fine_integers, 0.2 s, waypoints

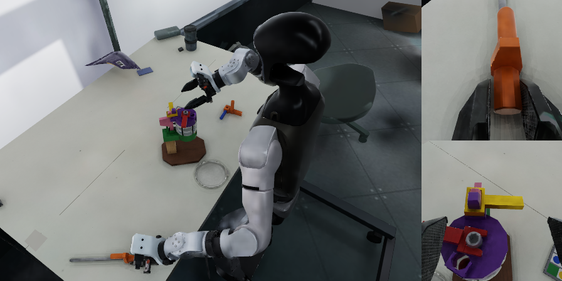R 308 -9 235, 65 59 -48, 67 -75 -1, 75. L 205 413 17, 70 46 -55, 55 -83 0, 19. Camera -109 506 825, 34 -54 -77, -84 -53 0
30809,-872,23480,-22641,-8570,-13396,7497,20483,41310,1657,-24368,-7309,-13156,1886

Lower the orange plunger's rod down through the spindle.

30815,-2134,25476,-21177,-8386,-14298,7502,20906,41093,4713,-24375,-7339,-13113,496
